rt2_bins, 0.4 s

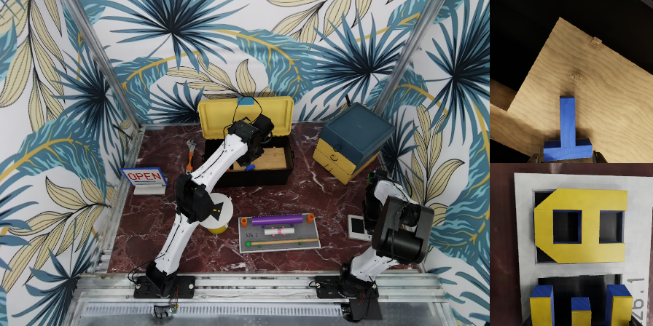R 206 -441 32, -17 -27 -95, -98 16 13, 56. L 431 26 153, 34 8 -94, 53 -84 12, 33. Camera -146 11 974, 56 2 -83, 0 -100 -2

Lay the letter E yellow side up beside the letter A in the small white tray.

0 129 127 128 128 129 128 57 128 128 128 128 128 128 168
